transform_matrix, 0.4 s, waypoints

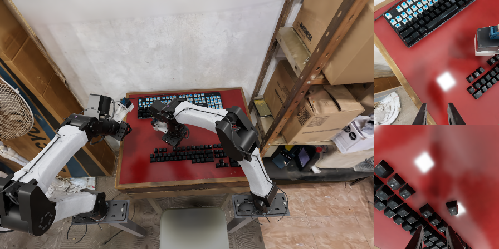R 266 16 48, 2 3 -100, 81 -58 0, 30. L 285 207 147, 45 -30 -84, -56 -83 0, 26. Camera -164 -28 853, 54 -1 -84, -4 -100 -1
right matrix: 0.580 0.814 0.021 0.266 0.814 -0.581 0.028 0.016 0.035 0.000 -0.999 0.048; gripper: 0.030
left matrix: 0.699 -0.557 0.449 0.285 -0.469 -0.831 -0.300 0.207 0.540 -0.001 -0.842 0.147; gripper: 0.026

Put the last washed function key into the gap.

right matrix: 0.999 -0.029 0.039 0.289 -0.031 -0.998 0.053 0.009 0.037 -0.054 -0.998 0.059
left matrix: 0.693 -0.564 0.448 0.285 -0.472 -0.826 -0.310 0.206 0.545 0.004 -0.839 0.147; gripper: 0.027
